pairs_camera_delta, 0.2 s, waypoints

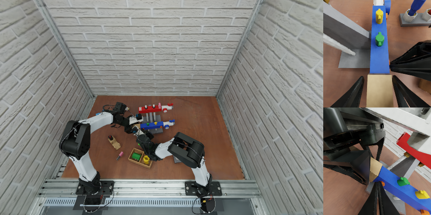R -130 160 917, -31 -47 83, 77 -64 -7, 0. L -168 139 940, 65 40 64, 15 76 -63, 58. Camera 889, 0 -64 -77

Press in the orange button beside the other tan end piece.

R: position x=+4 y=+9 z=-2 rotation rx=+0.0 ry=+0.9 rz=+0.3 | L: position x=+0 y=+0 z=+0 rotation rx=+0.6 ry=+0.0 rz=-0.3 grip=+1
